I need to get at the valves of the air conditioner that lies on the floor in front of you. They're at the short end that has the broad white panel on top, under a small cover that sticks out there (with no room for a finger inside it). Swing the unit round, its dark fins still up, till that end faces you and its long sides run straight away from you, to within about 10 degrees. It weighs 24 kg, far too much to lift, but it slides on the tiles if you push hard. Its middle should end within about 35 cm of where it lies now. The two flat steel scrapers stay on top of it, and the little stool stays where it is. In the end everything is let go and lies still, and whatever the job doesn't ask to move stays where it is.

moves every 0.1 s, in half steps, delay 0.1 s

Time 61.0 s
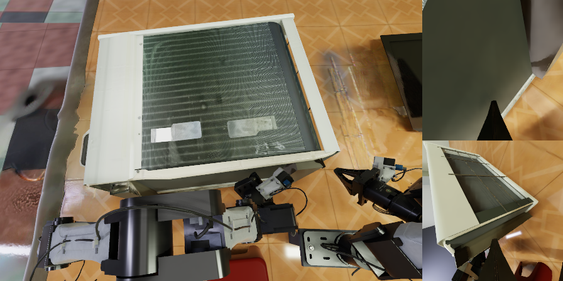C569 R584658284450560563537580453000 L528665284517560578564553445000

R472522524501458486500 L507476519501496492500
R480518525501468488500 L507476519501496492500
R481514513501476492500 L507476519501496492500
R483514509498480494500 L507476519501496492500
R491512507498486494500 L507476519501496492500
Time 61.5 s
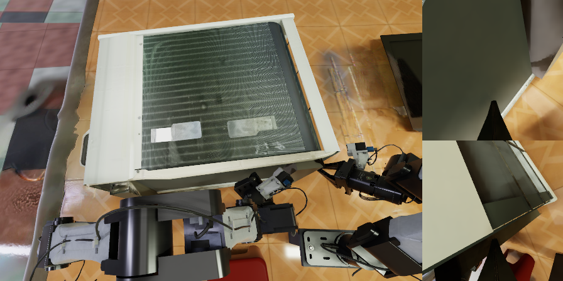C569 R574660287436562546553579468000 L528665284517561578564553444000

R494512506498488494500 L505476518502496494500
R504510502498494494500 L503478516504496494500
R506508502 L501478516504494496500
R506506502 L499480516506494496500
R506504502 L501480516506494496500
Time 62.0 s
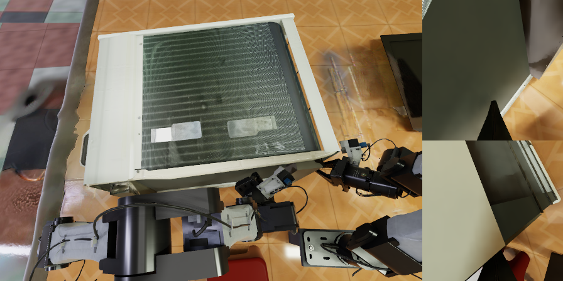C569 R572661287435564541557577471000 L528665284518562576565551443000

R506504502 L499480516506494496500
R506504502 L499480516506494496500
R506504502 L499480516506494496500
R506504502 L499480516506494496500
R506504502 L499480516506494496500
R506504502 L499480516506496498500
R506502502 L499482516506496498500
R506500502 L497484514506496498500
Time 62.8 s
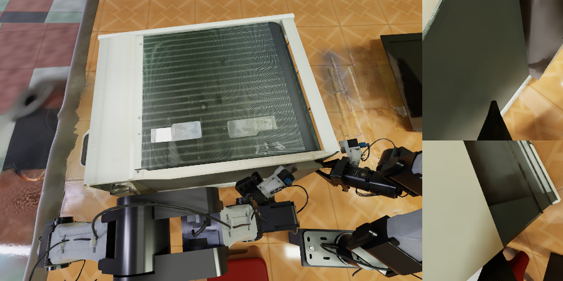C569 R572661287435564541557577471000 L529664284519562576566550443000

R506500502 L497488514508496501500
R506500502 L495488514508496501500
R506500502 L495488514508496501500
R506500502 L495488514506496500500
R506500502 L495488514508496501500
R506500502 L495488514508496501500
R504500502 L495488514508496501500
R504500502 L495488514508496501500
L495488514506496500500
L495488514506496500500
L495488514508496501500
L495488514508496501500
L495488514508496501500
L495488514506496500500
L495488514506496500500
R508498499502502502500 L493486518506494500500
R512494495504504502500 L490486521504492500500
R509484509514504507500 L479480541510486503500
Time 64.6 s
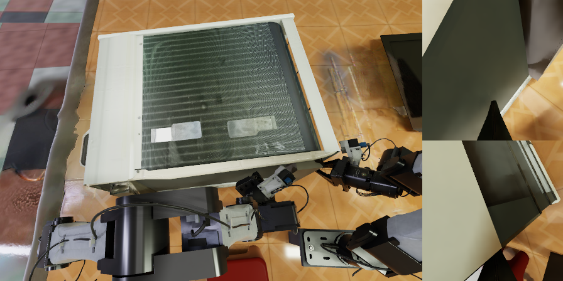C569 R572661288435564541557577471000 L529664284519563576566549443000

R497474520519500511500 L465474562518478503500
R487454537529498518500 L443462592530468506500
R484436553540496525500 L421452623539458511500
R485418567552496530500 L397442645549448514500
R488402581562496535500 L375430669559440516500
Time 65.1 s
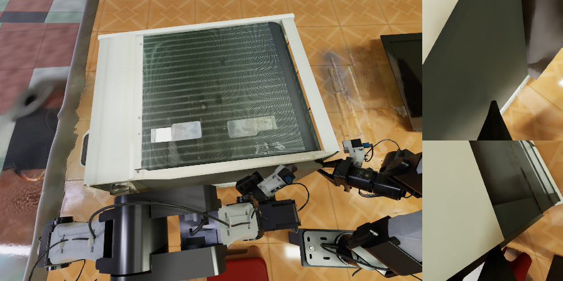C569 R572659288432559543553580473000 L529664284519564574566548442000

R490392587566496535500 L363424681565434519500
R491384594571496537500 L348418693569428523500
R489378593573498539500 L341414697572426523500
R489376591573498541500 L337410697576426526500
R486378585567498541500 L331412694576424528500
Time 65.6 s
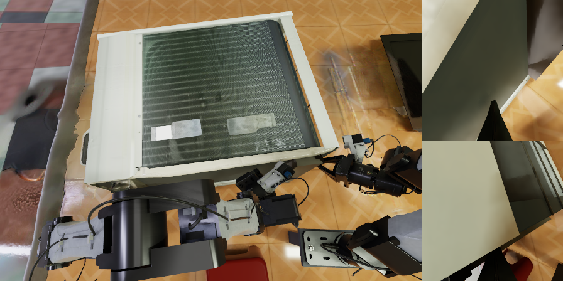C569 R572656291429553546551584482000 L529663287517564575568547444000

R484384581561496539500 L327412694578424530500
R483396573554494536500 L332412688576426530500
R481404567548494534500 L334416684574428531500
R481408563544494531500 L334418680574430531500
R480414559538494531500 L337420677572432531500
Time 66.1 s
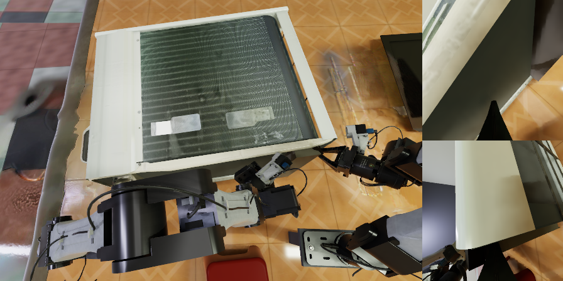C569 R571651298425544550547588494000 L527662292514562577572547449000

R480418555536494531500 L335422674570432535500
R478420555534492529500 L335424672570432535500
R476420554534492529500 L335424672568432533500
R476422554532490528500 L335426672568432535500
R476422552532490528500 L335426672568432535500
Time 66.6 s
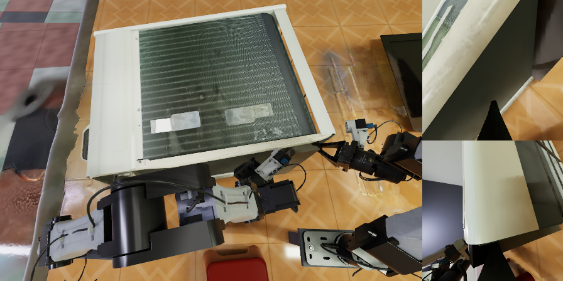C569 R571650301424542550547588496000 L527661295513561578573548451000

R474424552532490526500 L335428670566432535500
R500500500500500500500 L500500500500500500500
L500500500500500500500
R501498492 L492500501
R501498492 L492500501
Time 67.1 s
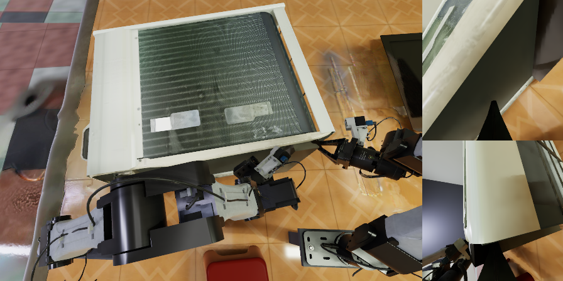C569 R571650302424542549547588497000 L526661296512561578573548451000

R498498494 L492500501
R498500496 L492500503
L492500501
L492500501
R501528492496502502500 L499506510504496504500
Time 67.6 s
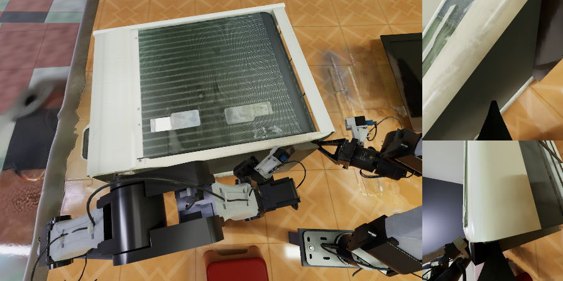C569 R571650302424542549548588499000 L526661296512561578574547452000

R503556488492504499500 L505510518506496504500
R500540496498502502500 L491504537512488505500
R495506508504500504500 L472502556518482507500
R490474523515496509500 L440494586527470512500
R486458533523494514500 L414484614537460517500
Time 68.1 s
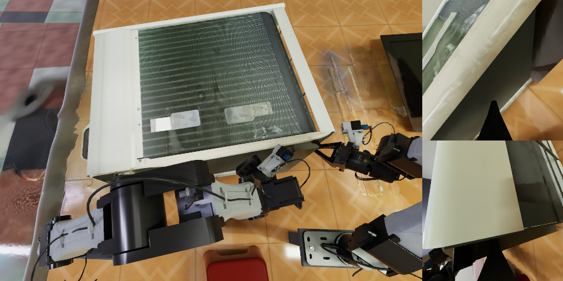C569 R572655302424541550547588498000 L528659296512562578574547452000

R483448537529492516500 L390472638545450519500
R479432547537490521500 L366460661553440522500
R476424552540488523500 L351454672558436526500
R478416557546486525500 L336448683562430529500
R476410556546486527500 L328444686566428529500
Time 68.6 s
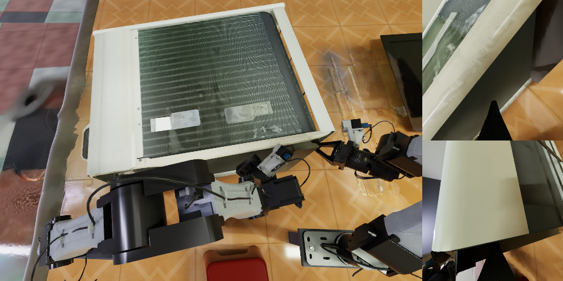C569 R571654303423540550546589501000 L528659297511562578575546452000

R476408554548488530500 L322442688568426531500
R472408552546488529500 L316440689568424533500
R470410550542486529500 L310438689567422537500
R470416548536486529500 L312440687567424537500
R469420546534486529500 L312440687567424537500
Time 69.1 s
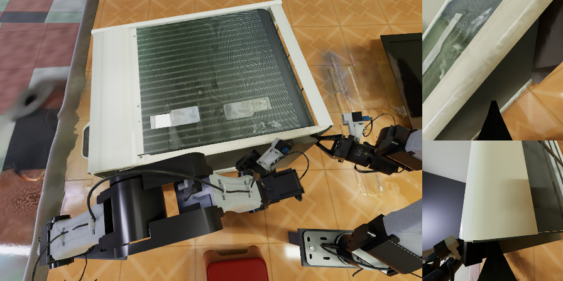C569 R571652307421536550546588509000 L527658300510561579577546455000

R469422544532486526500 L310442685567424537500
R467426540528486526500 L312444681565426537500
R465430538526486526500 L311444679565426539500
R465432538524484526500 L311446679563426539500
R463434537524484524500 L311446679563426539500
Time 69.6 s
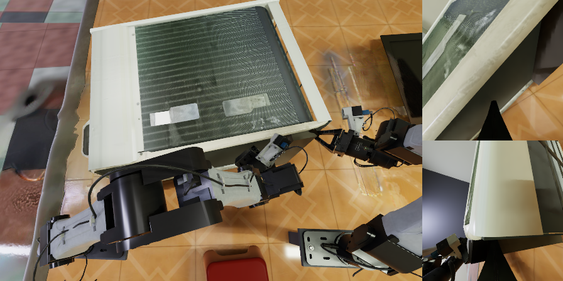C569 R571650311420533550545589512000 L527658303508560580578546457000

R463434539526484524500 L311446679563426539500
R461436537526484524500 L311446679561426539500
R461438535522484524500 L311448677561426539500
R459440533522482524500 L311448677561426539500
R459442533520482522500 L311448675559428538500
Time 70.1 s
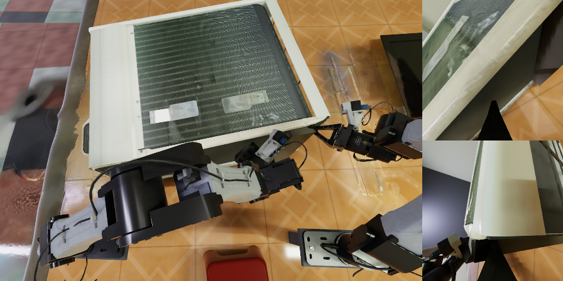C569 R570649314419533549545588514000 L526657306506559580579546460000

R457442533520482522500 L309450675559428538500
R458444531520482522500 L309450675559428538500
R456444531520482522500 L309452673557428538500
R454446531520482522500 L309452673557426538500
R454446529518482521500 L309452673557426538500
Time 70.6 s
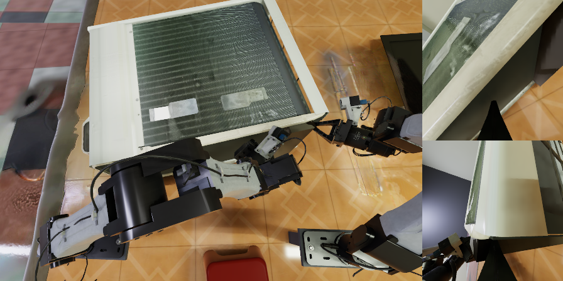C569 R570648317418532548544588516000 L526657309505558581579547461000

R452446529517482521500 L307452672555426538500
R452448529517480519500 L307452672555428538500
R450448528517480521500 L307454672555428538500
R448450528519480519500 L305454672555428538500
R448450526517480519500 L305456670553428538500
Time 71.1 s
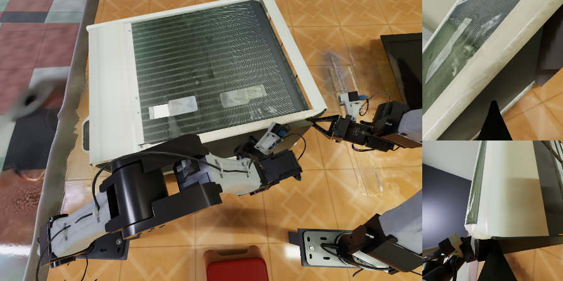C569 R570648320418532547544588517000 L525657311504558582580548463000

R446450526517480519500 L305456670553426538500
R446452526517478519500 L305456670553426538500
R500500500500500500500 L500500500500500500500
L500500500500500500500
R501498492 L494500502
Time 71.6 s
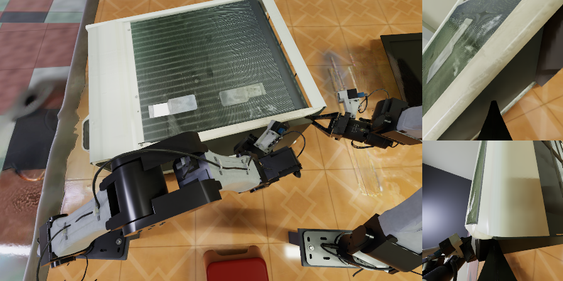C569 R569648322418532546544588516000 L525656313503557582580548464000

R499498492 L494500502
R507498480498504502500 L498480478500502500500
R518500469494510504500 L501460452500510500500
R526508446487518485500 L480416440492516497500
R525516426482524467500 L461392431482524497500
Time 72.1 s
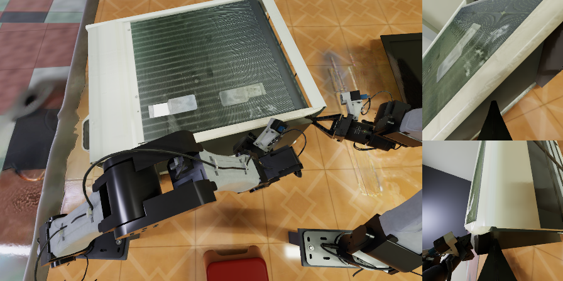C569 R572648320419533549545588514000 L523651312503556582581547465000

R518524421478522444500 L439394435472526494500
R516534423473522430500 L428404445466528494500
R505544426474518422500 L400464467454522501500
R497550430476516416500 L383518479445518506500
R478546442482506416500 L375554487437514505500
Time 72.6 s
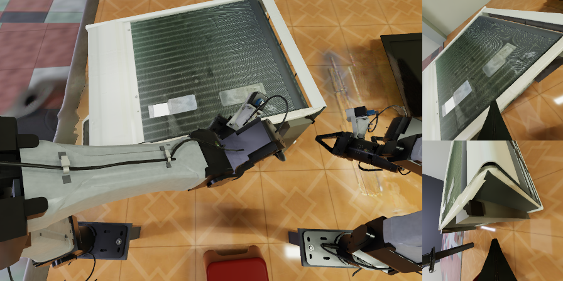C569 R573651306443562553575566503000 L504621311508563577585536461000

R470540450488502417500 L375560485434514501500
R467534459496500419500 L383548483435510489500
R471530464504500422500 L391540482435508481500
R476528470509502426500 L395540480436502473500
R480524472515502429500 L401540483436500465500
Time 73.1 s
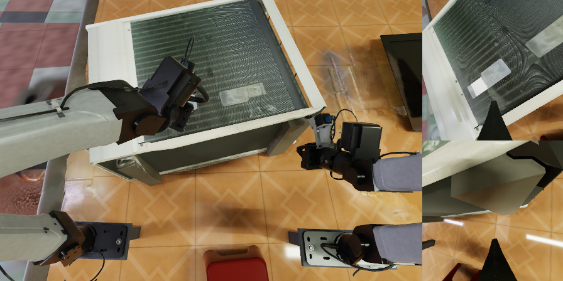C569 R559656300472582550596522517000 L467622320500584555592522466000

R479520488523506431500 L407538483441496456500
R480522495527508434500 L414530492446492446500
R485516515532516442500 L424514502457490435500
R483500543542522451500 L430502519465486429500
R497488570540530469500 L434508527473486424500
